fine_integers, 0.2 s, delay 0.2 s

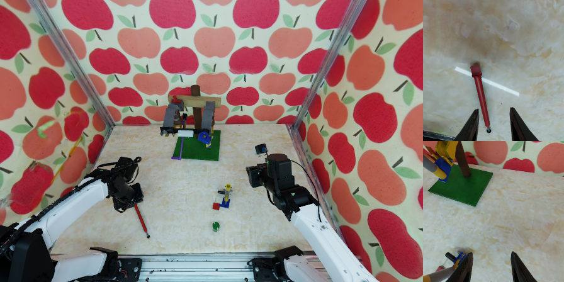R 308 -221 198, 77 22 -60, 26 -97 -3, 45. L 221 256 77, 9 -4 -100, 47 -88 8, 37. Camera -59 -56 798, 65 0 -76, 0 -100 0
30756,-22079,19800,-26742,-3296,-13246,4532,22094,25621,7657,29864,7538,1220,3726

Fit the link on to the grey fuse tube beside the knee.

31505,-22318,20346,-26609,-3325,-14175,4604,20423,26997,7036,30067,9376,343,3736
